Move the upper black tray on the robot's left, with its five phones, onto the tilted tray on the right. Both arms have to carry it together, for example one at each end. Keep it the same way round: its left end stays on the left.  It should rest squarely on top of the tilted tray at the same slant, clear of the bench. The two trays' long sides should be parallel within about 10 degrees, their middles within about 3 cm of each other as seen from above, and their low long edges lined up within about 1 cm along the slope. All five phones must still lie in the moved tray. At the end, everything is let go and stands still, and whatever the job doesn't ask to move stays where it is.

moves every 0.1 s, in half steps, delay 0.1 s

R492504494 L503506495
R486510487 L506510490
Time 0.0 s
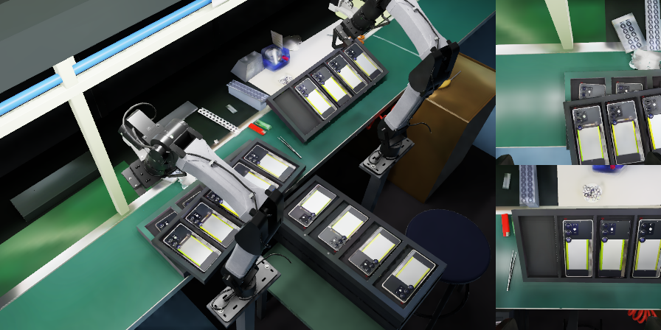C552 R572719553465588533571502570092 L438718417466587535572500569092

R471520474 L512520482
R463520468 L517518477
R457518460505504503500 L519518468506500507500
R455516460508508506500 L518516466506502507500
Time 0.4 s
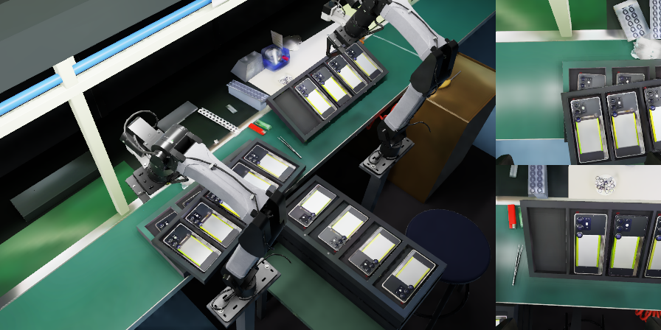C552 R567725548466590528568503573092 L441724414469589532572500570092

R453518461508510506494 L519522470507504504495
R451520463508512506494 L518524475507506504495
R450522465508512506491 L519528477509506502491
R450522467508512506494 L521526476509506502494
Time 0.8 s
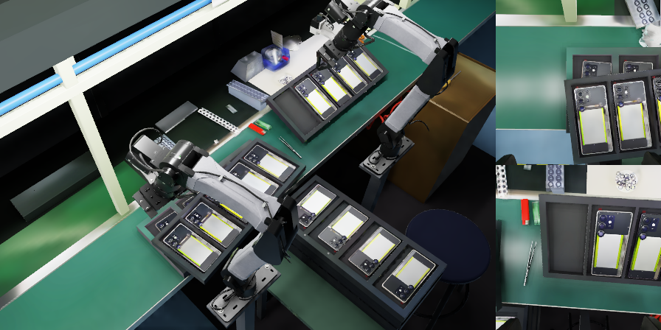C552 R558731539467590527566502575086 L444730407469590531570499571087

R452522467508512506491 L521526476509506502490
R451522469508512508493 L521528478508506500493
R449526470506510507490 L522530480508506498490
R447530470505510505493 L522532480510506498493
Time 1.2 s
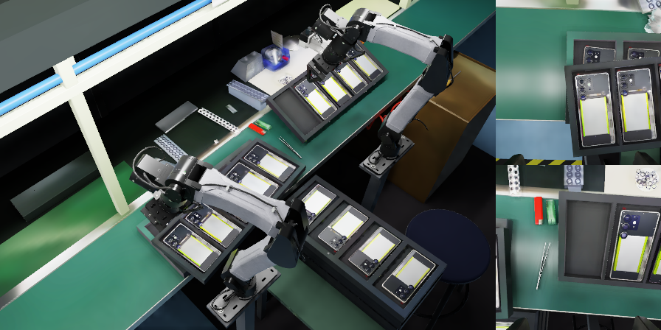C552 R550737531466590528566501576074 L447737401472591531569496573075

R443534471503510503489 L522534480509506496489
R443542469502508501492 L522534480509506496492
R443544469502508501489 L522536482509506496489
R444544469505506503493 L525538483509506494493
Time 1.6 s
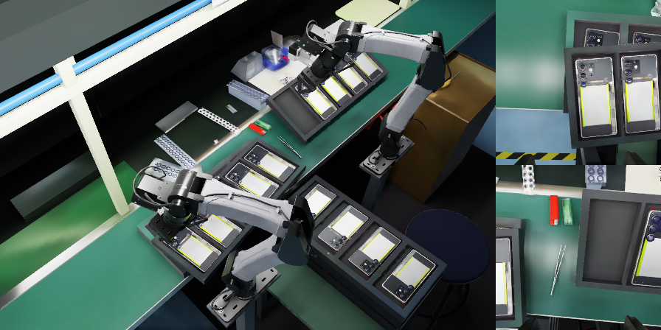C552 R541744524467590527565501576060 L451744396476592531567492574061

R443542471505506503491 L525538483509506494490
R443544471503506503494 L523538484509506494494
R443546471503506503492 L523542484510504491492
R445550471502504501495 L523544486510504491495
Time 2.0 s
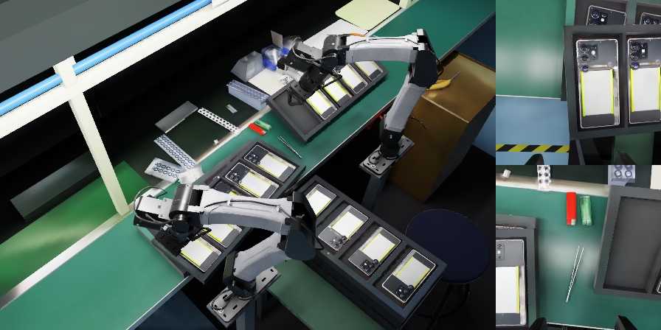C552 R533751517467591527563500577049 L454752391482593531564487576050

R447552470502502501495 L524546488510504491495
R445552473 L522546488510504491500
R448556474504502501500 L520548489510504491500
R448558474504502501500 L518550491510504491500
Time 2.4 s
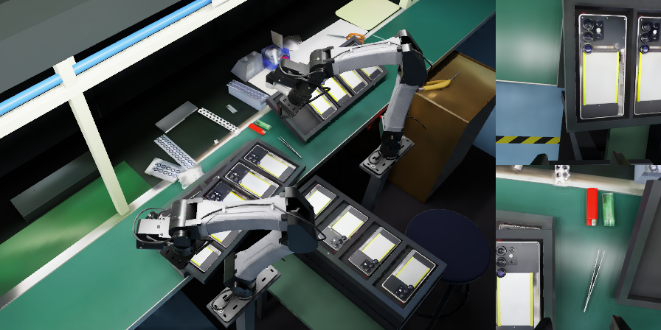C552 R525760511467591525562500579043 L458761387489594532561481577044

R451562478 L517556494510504489500
R456562480502502501500 L514556497508504492500
R468544490 L509540502509504494500
R474540494 L505534505508504498500
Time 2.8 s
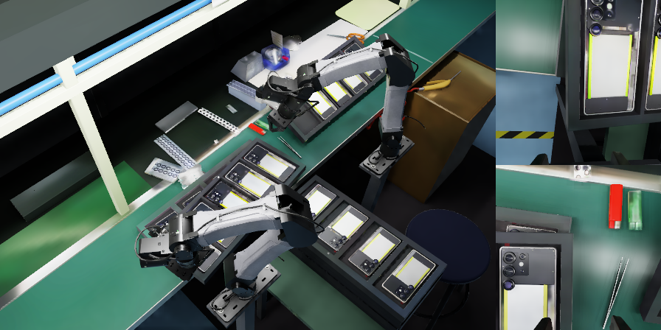C552 R518770506468592524560500580043 L460771384494594533558477578044

R478536495 L503530505508504500500
R481538497 L505530505508504500500
R485538498 L504526507508502500500
R488532501 L502522508508502500500
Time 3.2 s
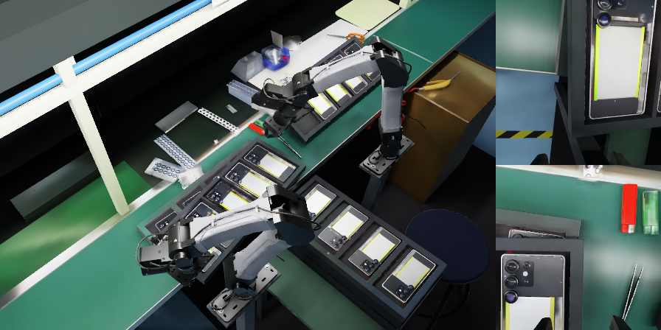C552 R515776505467591524560501580043 L461776383496594533558476577044

R490528502 L502518510508502500500
R494524501 L502514510508502500500
R497522503 L505514511508502500500
R497524503 L505514511508502500500
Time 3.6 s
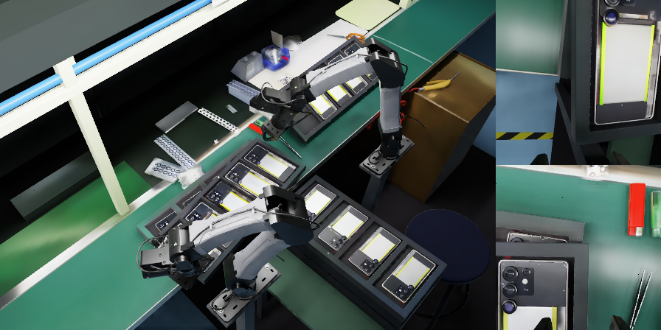C552 R513779504467591524560501580043 L460779383495594533559476577044

R499522502 L507514511508502500500
R499522504505502497500 L505510511508502500500
R501518504 L505508513508502500500
R501516504 L505504513508502498500
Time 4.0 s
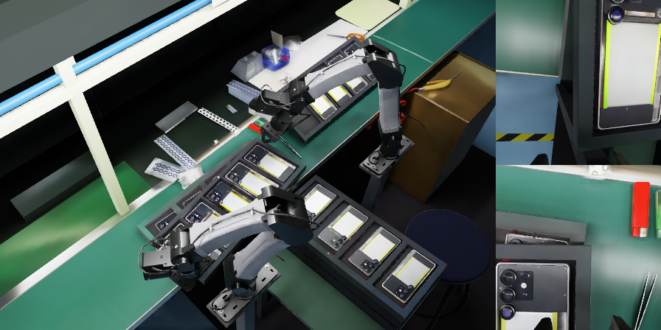C552 R513781504466591524560501580043 L460782383495594533559477577044

R503512503 L507502513508502498500
R503512505 L507500513510502498500
R505512505 L509498512510502498500
R505512505505502497500 L509498512509502496500
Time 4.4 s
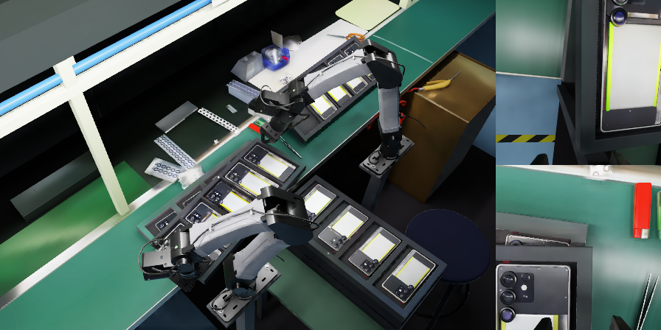C552 R512782504466591524560501580043 L460782383494594532559477577044

R505510503 L510498514509502496500
R502504501 L509498512507502496500
L508498508505502497500
L510500506
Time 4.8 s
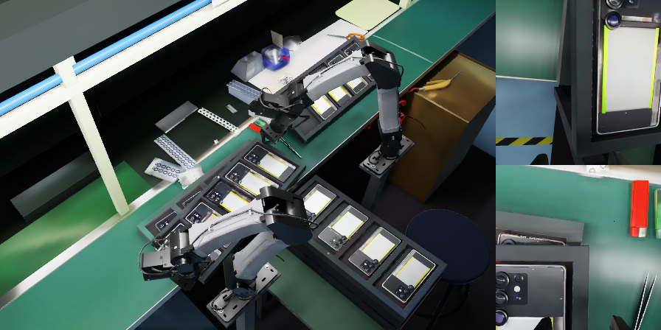C552 R513783505468591526560499580043 L460782384495594535559475576044

L509500504
L509500502
L506500500
L506500499
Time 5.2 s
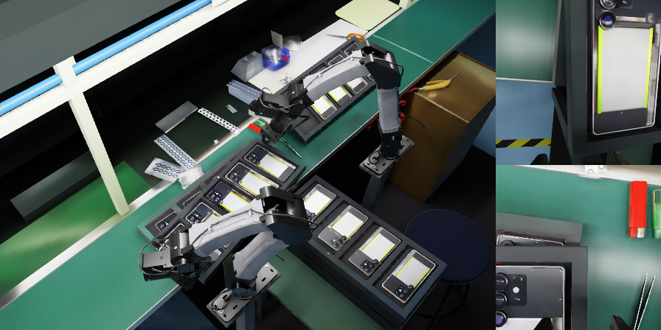C552 R513783505468591526561499579043 L460782385495593536560474576044

hold
hold
hold
hold
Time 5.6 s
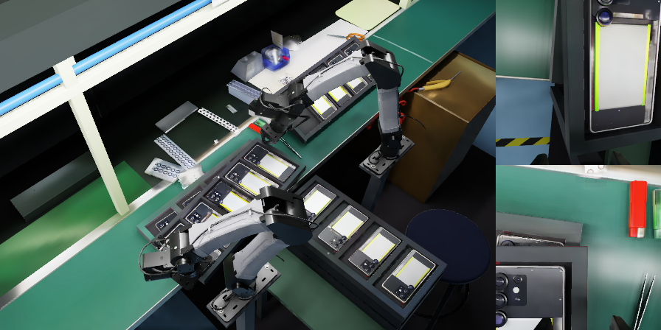C552 R513783505468591526561499579043 L461782385497593536560473576044

hold
R495508503 L493508506500498502500
R490518509498502499500 L491516513
R485534512 L486532518501498504500
R479544514496502499500 L478542520500496508500
R476540512 L473542517501494510500
R476534512 L469538514501494512500
